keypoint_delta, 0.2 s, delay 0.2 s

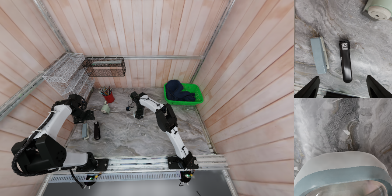R -69 754 420, -13 99 2, -1 -2 100, 99. L -439 652 306, -3 99 13, 96 0 28, 75. Camera 799, 0 78 62, 100 0 0

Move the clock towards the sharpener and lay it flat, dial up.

R500520505498497534497503453 L500500500504500501496500499
